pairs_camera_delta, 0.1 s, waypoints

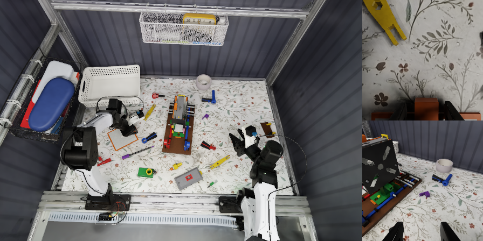R 241 58 864, -47 -63 62, 88 -41 25, 42. L -259 46 1070, 34 26 90, 52 75 -41, 43. Camera 981, 2 -48 -88

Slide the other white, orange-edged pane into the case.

R: position x=-1 y=+0 z=+0 rotation rx=-0.1 ry=+0.0 rz=+0.0 grip=-1 | L: rotation rx=+0.1 ry=+0.1 rz=+0.0 grip=-21
